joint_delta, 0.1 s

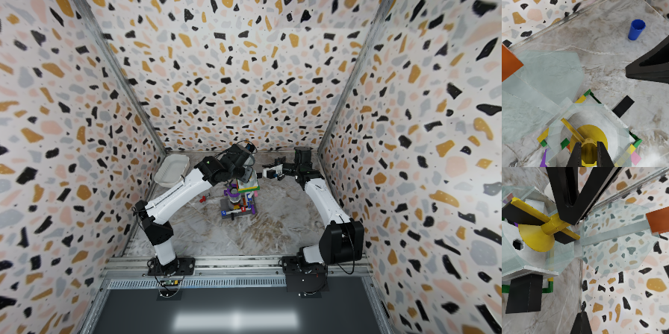R joints 7 81 69 -20 -53 -85, 360 -129 303, 43 85 -31, 57 2 82, 0. L joints -52 106 119 -61 -14 -14, 322 -41 320, 60 -36 -71, -54 -84 -2, 14. Camera -138 -48 898, 64 -2 -77, -1 -100 1

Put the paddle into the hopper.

L506482463538513503486
